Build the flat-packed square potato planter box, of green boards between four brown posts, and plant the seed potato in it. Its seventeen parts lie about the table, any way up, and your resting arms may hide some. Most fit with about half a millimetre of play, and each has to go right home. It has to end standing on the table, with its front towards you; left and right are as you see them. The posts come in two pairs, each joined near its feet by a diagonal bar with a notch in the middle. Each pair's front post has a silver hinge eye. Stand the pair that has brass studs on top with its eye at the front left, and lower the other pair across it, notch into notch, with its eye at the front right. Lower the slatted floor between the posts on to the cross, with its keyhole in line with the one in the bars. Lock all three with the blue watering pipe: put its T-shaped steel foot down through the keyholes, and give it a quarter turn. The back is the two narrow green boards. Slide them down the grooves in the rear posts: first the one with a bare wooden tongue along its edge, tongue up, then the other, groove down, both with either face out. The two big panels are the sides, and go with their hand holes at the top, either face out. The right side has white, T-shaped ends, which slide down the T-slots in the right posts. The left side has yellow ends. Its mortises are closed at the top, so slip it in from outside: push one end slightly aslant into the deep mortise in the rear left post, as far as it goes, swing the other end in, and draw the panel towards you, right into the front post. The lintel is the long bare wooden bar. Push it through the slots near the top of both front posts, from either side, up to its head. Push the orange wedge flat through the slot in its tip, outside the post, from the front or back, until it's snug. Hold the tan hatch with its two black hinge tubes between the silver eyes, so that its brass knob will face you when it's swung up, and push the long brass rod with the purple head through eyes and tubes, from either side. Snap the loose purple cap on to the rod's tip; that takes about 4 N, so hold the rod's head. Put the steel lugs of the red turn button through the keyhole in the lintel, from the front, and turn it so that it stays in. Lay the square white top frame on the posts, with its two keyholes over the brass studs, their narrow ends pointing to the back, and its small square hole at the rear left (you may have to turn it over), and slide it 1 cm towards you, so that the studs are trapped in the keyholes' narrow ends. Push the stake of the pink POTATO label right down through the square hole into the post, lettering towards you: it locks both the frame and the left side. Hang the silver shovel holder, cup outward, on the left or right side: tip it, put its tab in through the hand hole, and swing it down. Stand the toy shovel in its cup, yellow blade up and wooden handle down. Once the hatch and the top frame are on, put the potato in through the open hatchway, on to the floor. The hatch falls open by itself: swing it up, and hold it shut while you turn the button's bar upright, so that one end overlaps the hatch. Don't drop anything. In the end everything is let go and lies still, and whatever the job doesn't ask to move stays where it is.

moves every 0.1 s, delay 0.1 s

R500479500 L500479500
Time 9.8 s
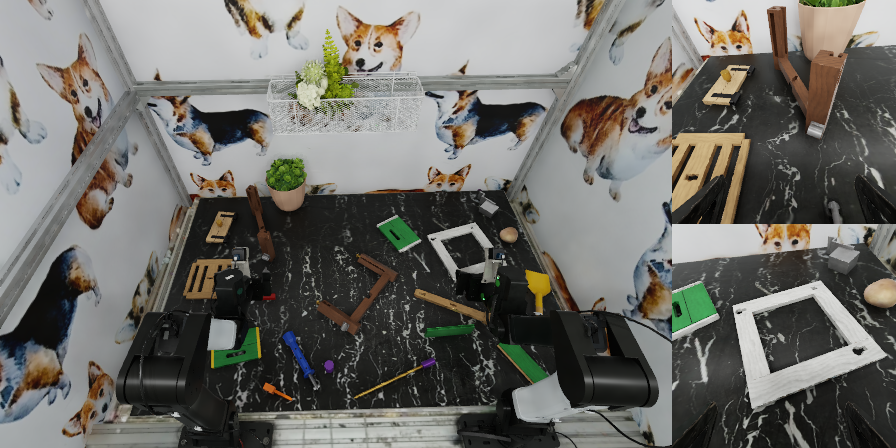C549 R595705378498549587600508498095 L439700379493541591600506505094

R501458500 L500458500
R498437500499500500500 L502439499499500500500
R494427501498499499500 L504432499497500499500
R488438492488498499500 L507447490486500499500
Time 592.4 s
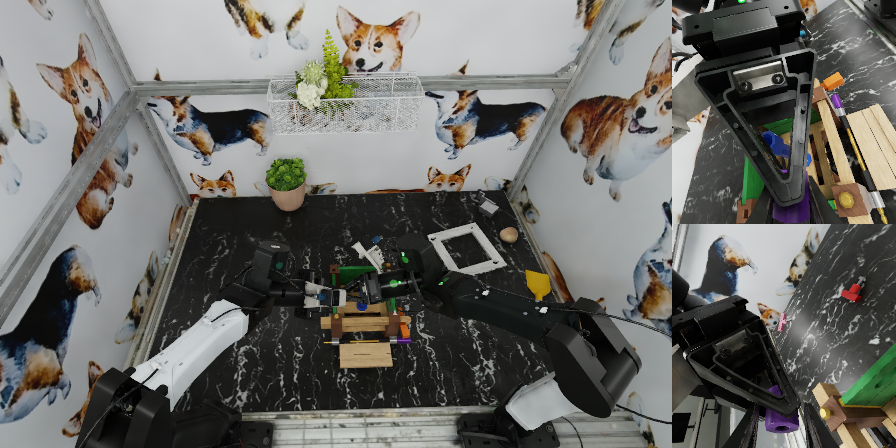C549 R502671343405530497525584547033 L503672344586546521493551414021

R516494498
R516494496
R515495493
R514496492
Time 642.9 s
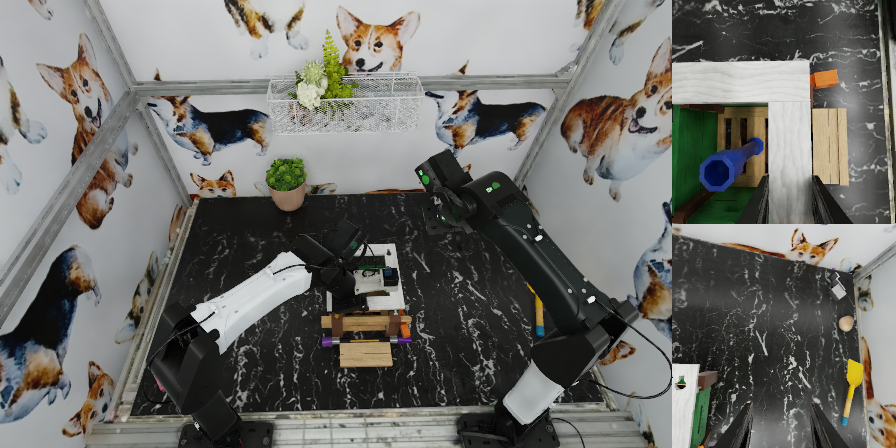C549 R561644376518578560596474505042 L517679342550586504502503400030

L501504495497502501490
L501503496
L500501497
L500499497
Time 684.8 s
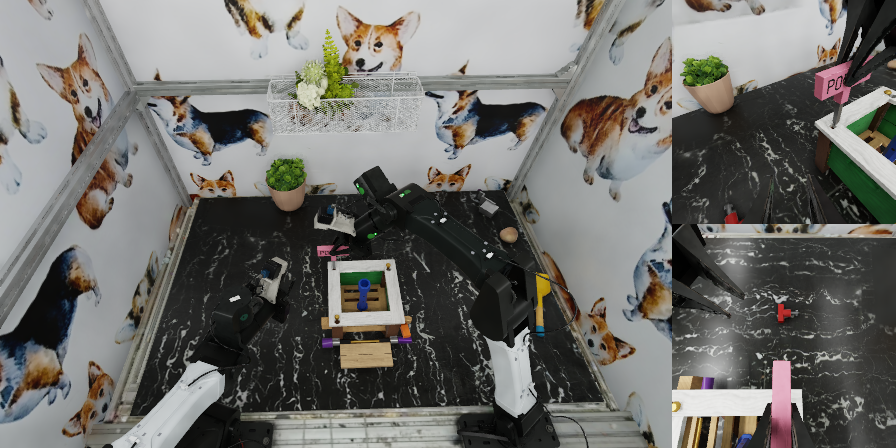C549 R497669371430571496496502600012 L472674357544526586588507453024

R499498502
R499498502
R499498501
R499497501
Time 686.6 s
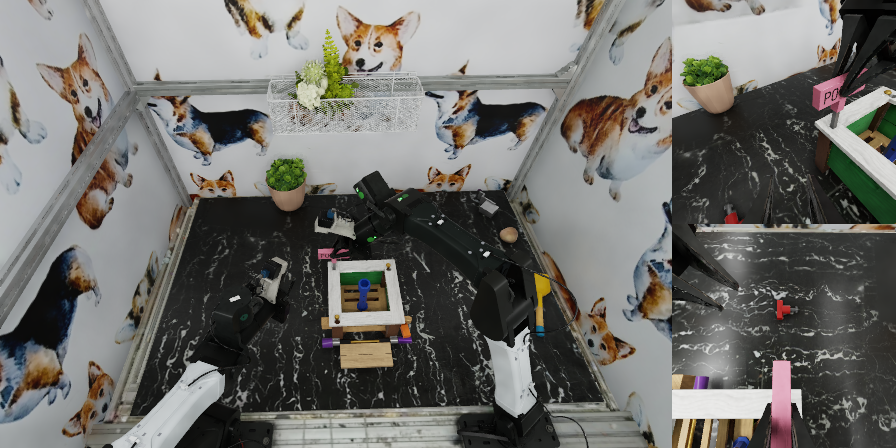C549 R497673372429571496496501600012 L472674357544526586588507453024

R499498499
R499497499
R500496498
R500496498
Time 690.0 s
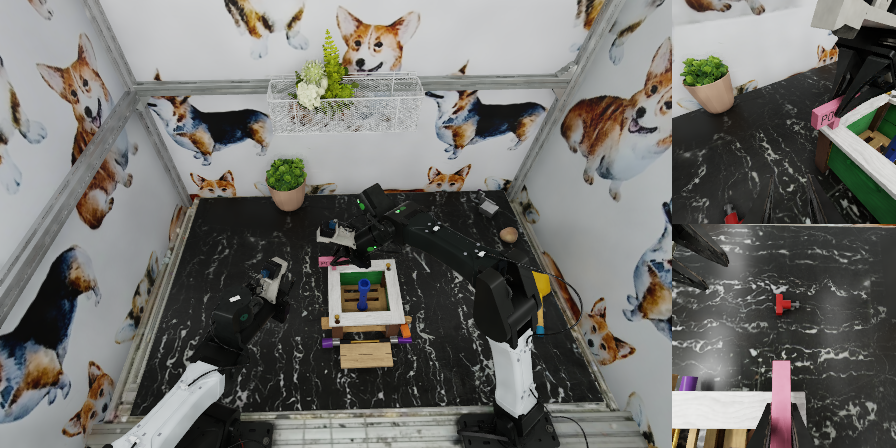C549 R497681372428569496495500600017 L472674357544526586588507453024

hold
R500499502
hold
R499498501
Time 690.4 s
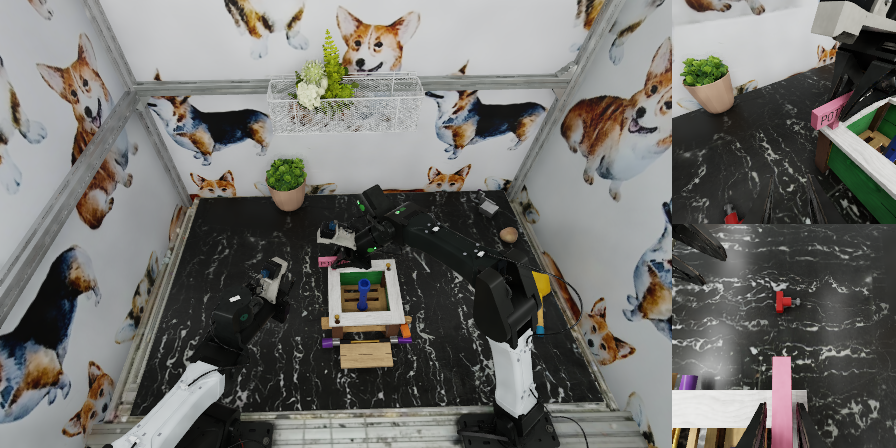C549 R497682372429570496496501600022 L472674357544526586588507453024

R499498501
R499498501
R499498500
R499498500
R499498500
R499498500
R499498500
R499498500
R499498500
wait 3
R510489500
R520479500
R534468501
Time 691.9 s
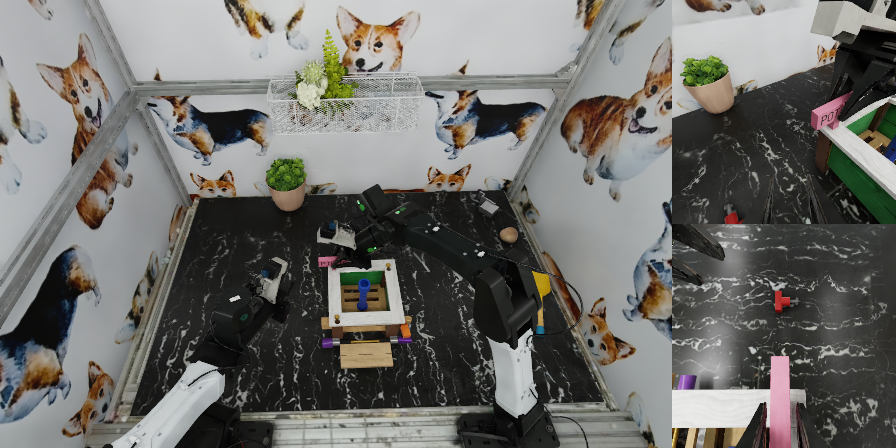C549 R498681372429570497496500600022 L472674357544526586588507453024

R545462502
R549475507499507501507
R547493509498513500507
R543511510496518500511
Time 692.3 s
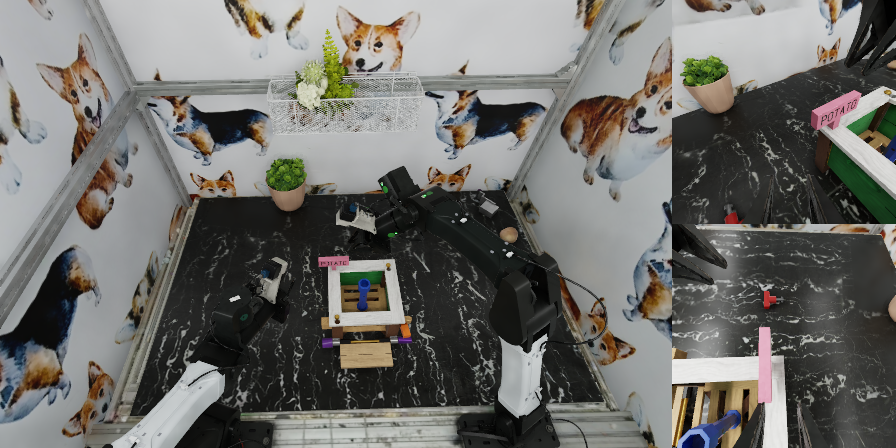C549 R510669376427569505502495600026 L472674357544526586588507453024

R540522518496522500507
R527520519498518500500
R528518524500519501500
R531515527502521501500
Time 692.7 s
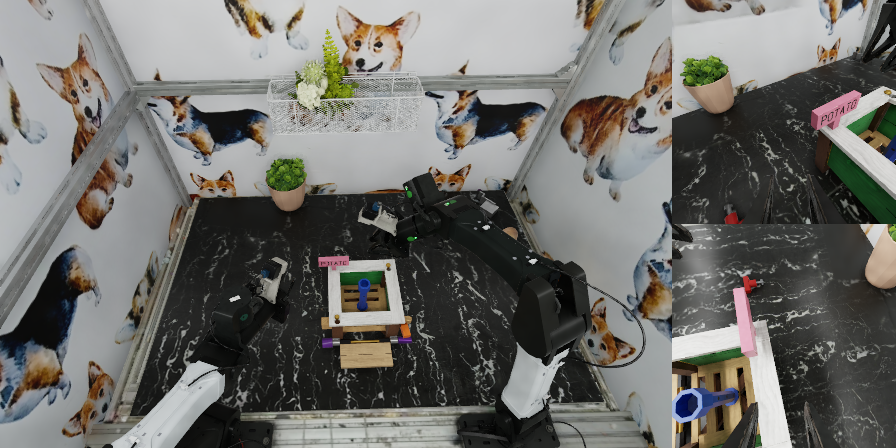C549 R521673379429569516520498598034 L472674357544526586588507453024

R526513521501518501500
R531512524502520501508
R532513526502522501508
R528513520501518501505
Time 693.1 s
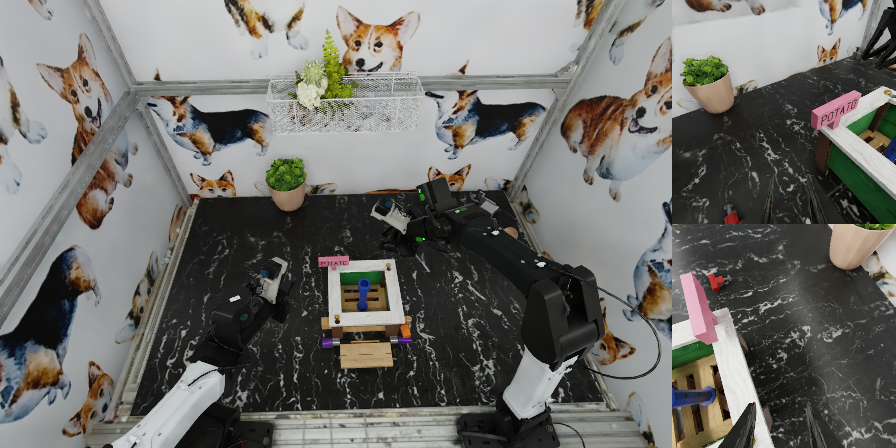C549 R529676384433568529537497593039 L472674357544526586588507453024

R531514524501520501505
R534514526502522501500
R529514521501518500500
R533514523502520500500
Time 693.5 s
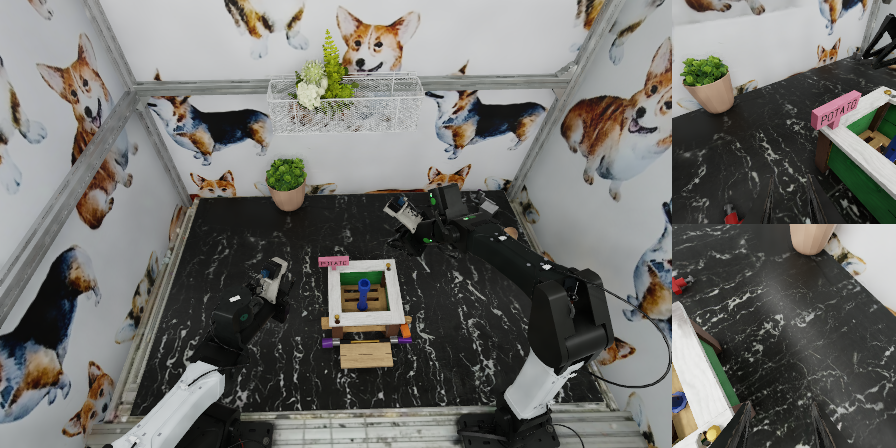C549 R538679390439567542554497584046 L472674357544526586588507453024

R535514525502522501500
R530514520502519501500
R534515522502521501508
R536514524502522501508
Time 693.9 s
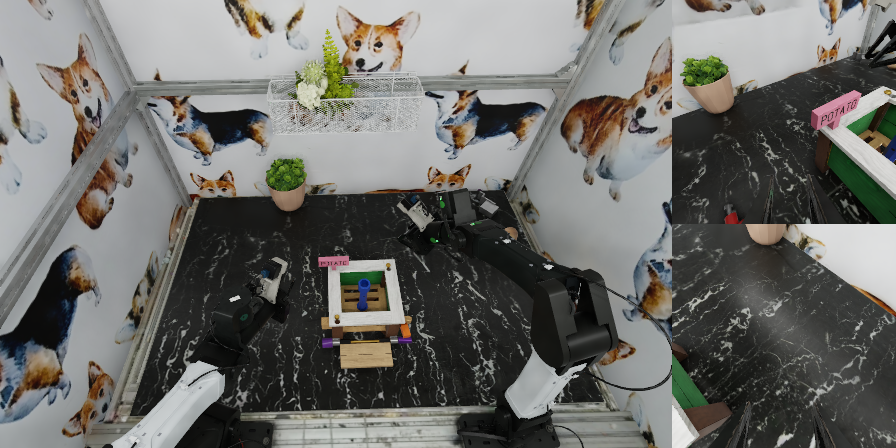C549 R546683396448567553569496573047 L472674357544526586588507453024

R530512520502519501505
R535514522502521500505
R537518524502523500500
R532519519501519500500
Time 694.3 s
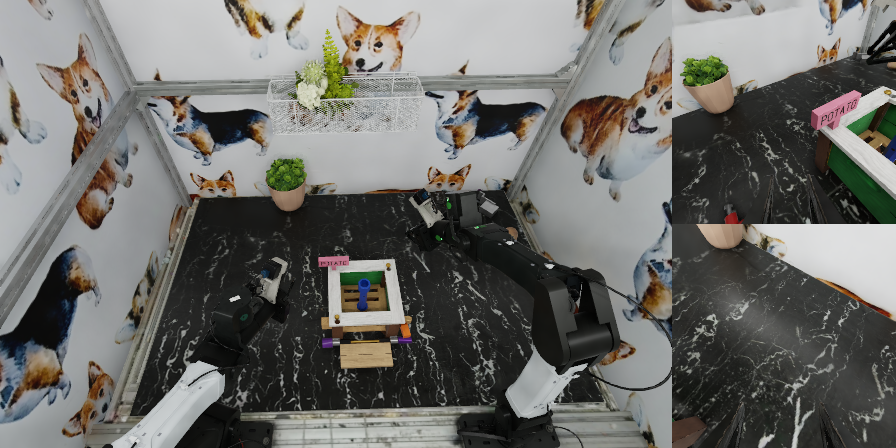C549 R554684401458564564581495559056 L472674357544526586588507453024

R537523522500521500500
R540528523499523500500
R533530519498520500500
R537532520498522500506
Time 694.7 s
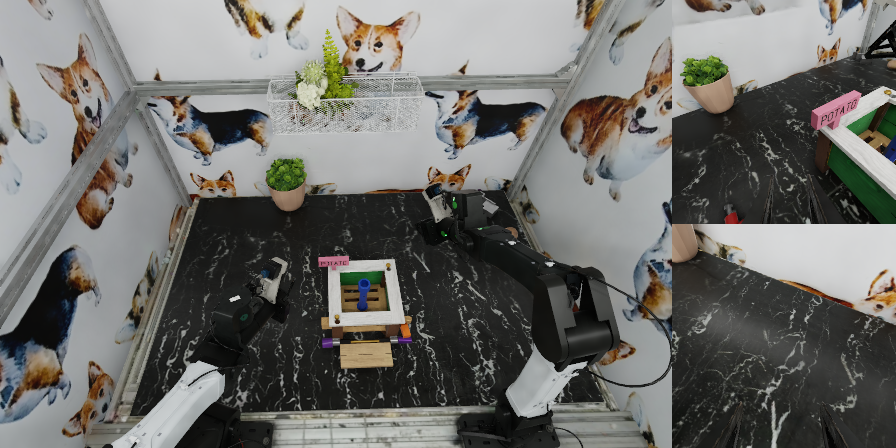C549 R563684407470562573590494542057 L472674357544526586588507453024

R540532521499523500506
R535529518499520500500
R539529520499522500500
R541528521499524501500
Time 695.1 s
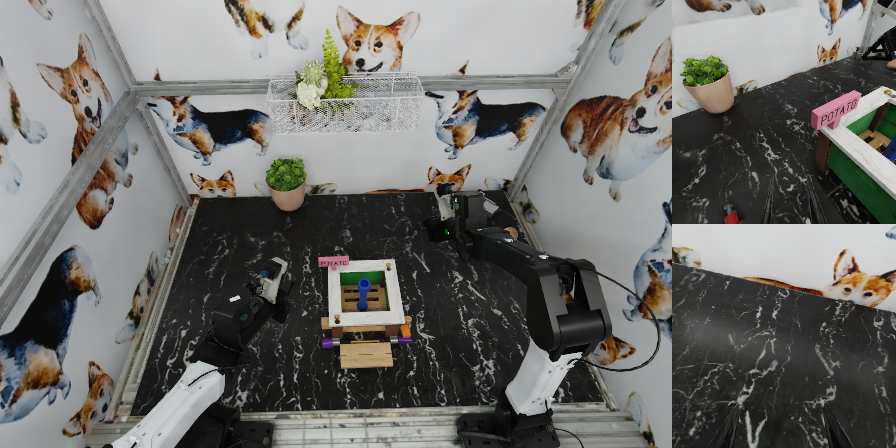C549 R571689412483561577597495525062 L472674357544526586588507453024

R534524519500520500500
R539523522500522500500
R541519525502524500500
R535515522502520500500
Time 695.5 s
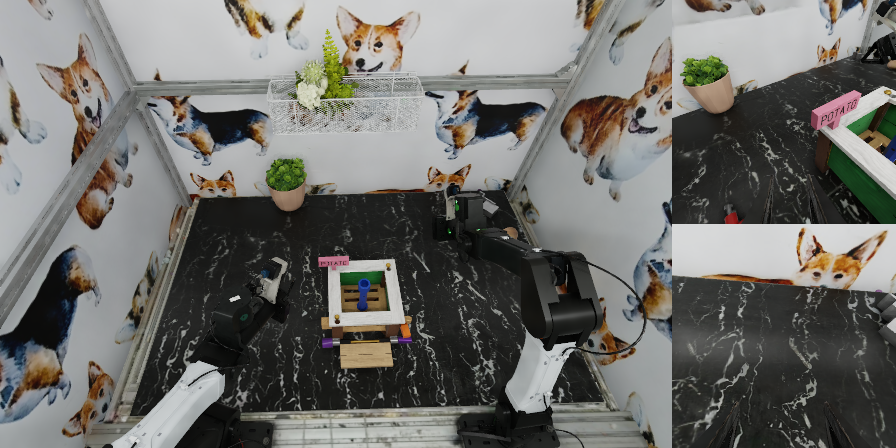C549 R579694417497562578600496507062 L472674357544526586588507453024

R539519522502522500500
R543522521501524500500
R536520519501520500500
R540523519501522500500
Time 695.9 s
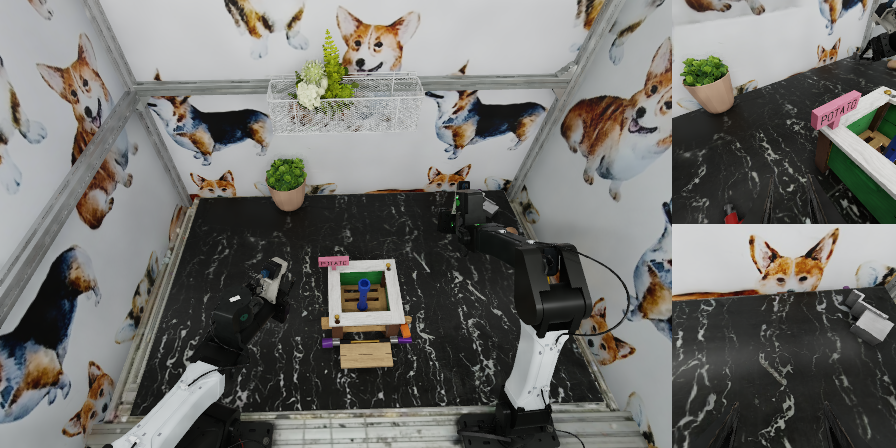C549 R588696423512560579599497488062 L472674357544526586588507453024

R543524519501524500500
R537521516501521500500
R540525515500523500500
R543527514499525500500
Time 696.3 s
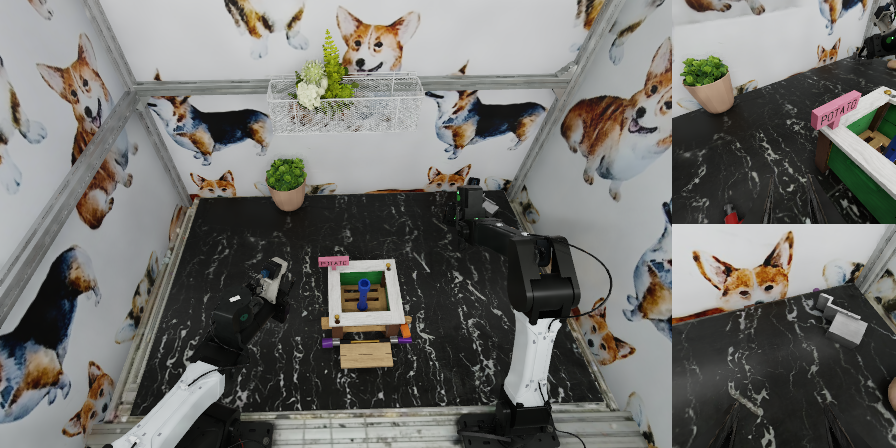C549 R597699430525558577595499470062 L472674357544526586588507453024

R537526512498521499500
R539530509497522499500
R539532505495521499500
R538532507496521499500
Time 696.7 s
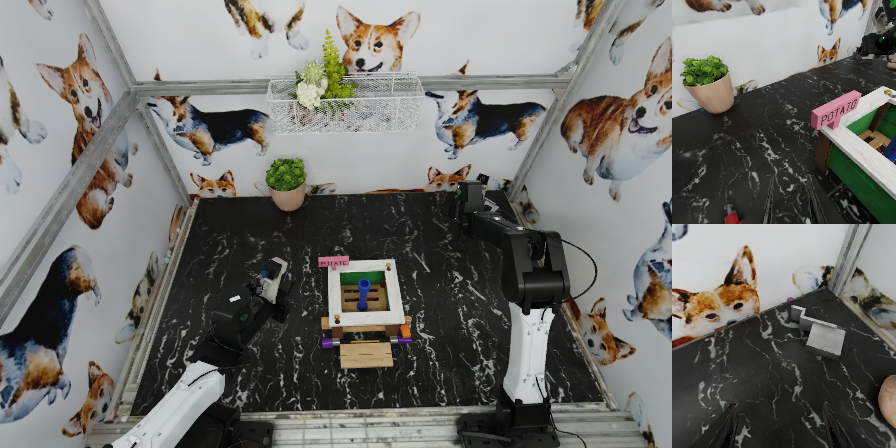C549 R604700436538556574588502453062 L472674357544526586588507453024

R530530501495516499500
R528531497494515499500
R525530497494513499500
R524529500495513499500
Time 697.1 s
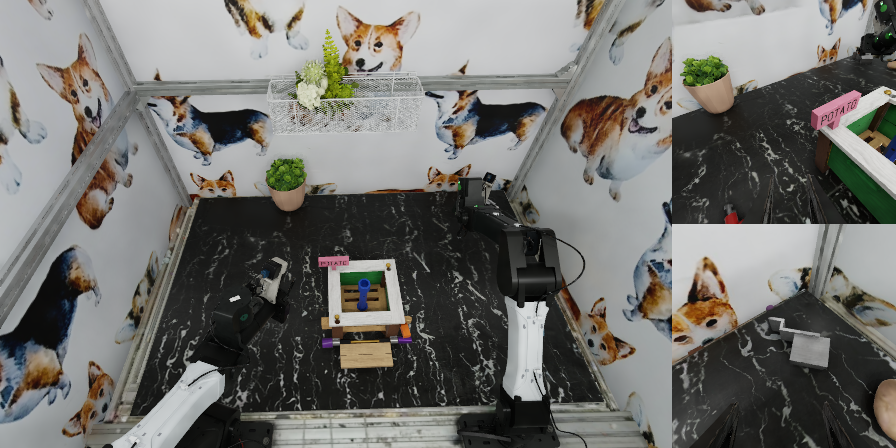C549 R610702439547556569581503442062 L472674357544526586588507453024

R524530498494512499500
R522530496494511498500
R521530495494510498500
R520529495494510498500
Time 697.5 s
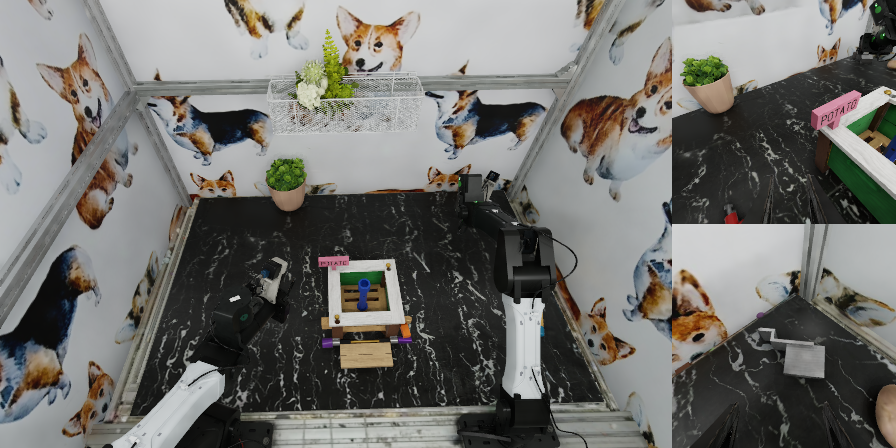C549 R614703442551556565577504436062 L472674357544526586588507453024

R521529496494510498500
R519528495494509498500
R517528493494507498500
R515528491493506498500
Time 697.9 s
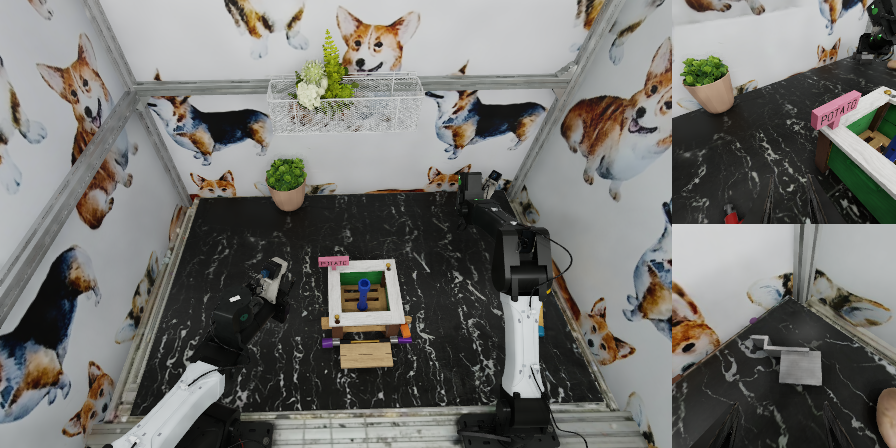C549 R616703443554555563573505432062 L472674357544526586588507453024

R513527492493505498500
R512526493494504498500
R512526493494504498500
R511524493494504498500
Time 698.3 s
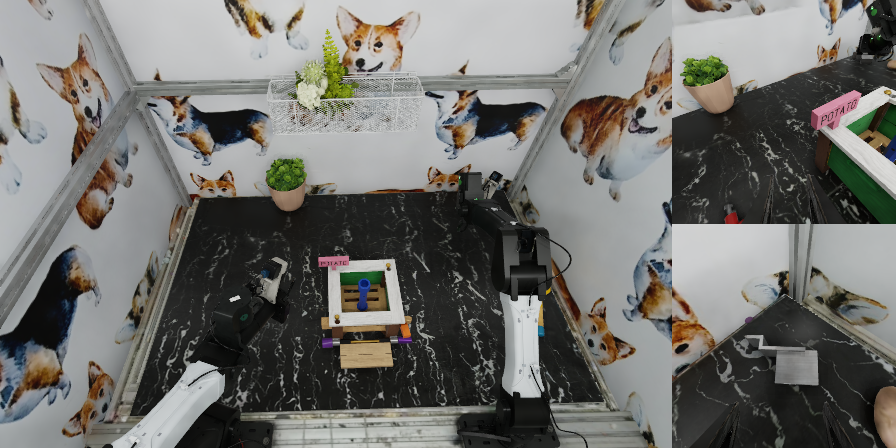C549 R617705443556556561572504431062 L472674357544526586588507453024

R507516494496503498500
R503505497
R500496501
R499495502
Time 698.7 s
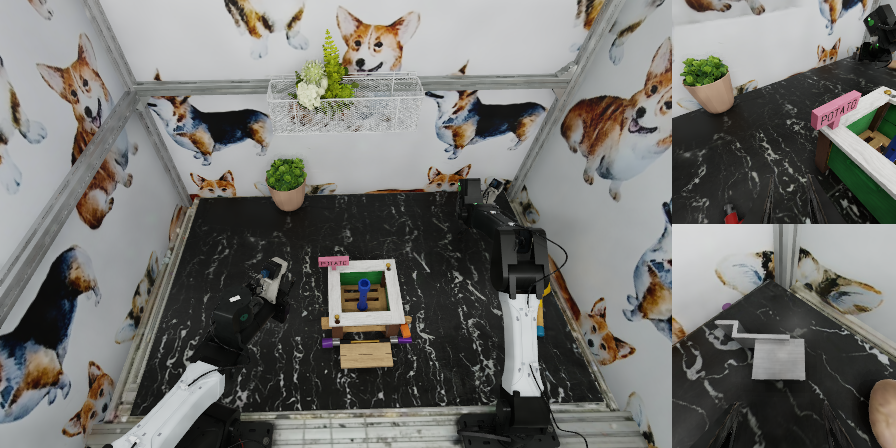C549 R620711440559558556570499428062 L472674357544526586588507453024

R498495502
R498495502
R498495502
R498496502
R499496502
R500496502
R500496502
R499496502
R504500509502499501500
R509503515503500501500
R509507516503499501500
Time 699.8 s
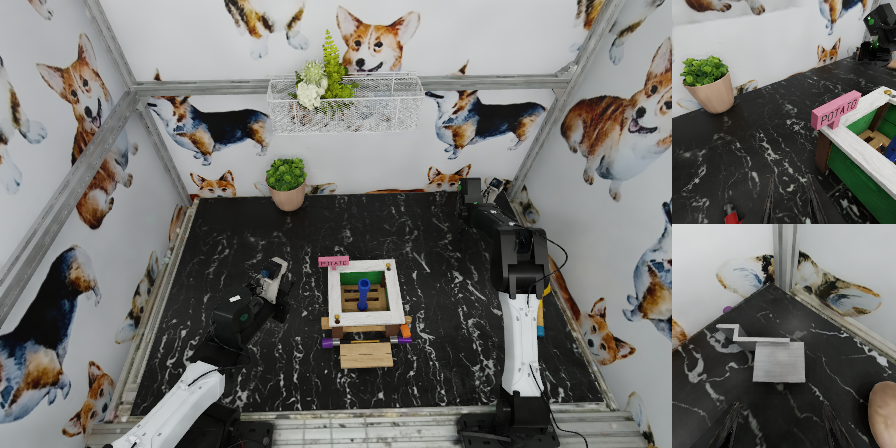C549 R620709442559557557570500428062 L472674357544526586588507453024

R511520512
R510530506496499502500
R507528504495498501500
R505524503495498501500
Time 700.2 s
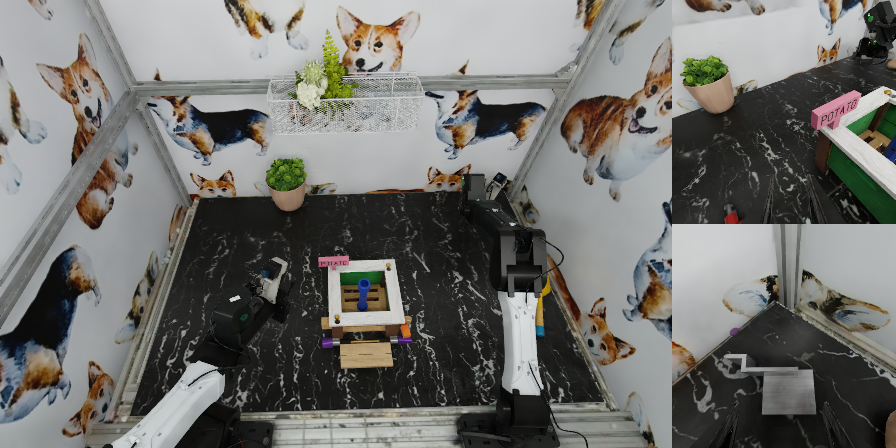C549 R623709447560554559569504427062 L472674357544526586588507453024

R504521502495498501500
R504521503495498501500
R506524502494498501500
R507527500493498501500
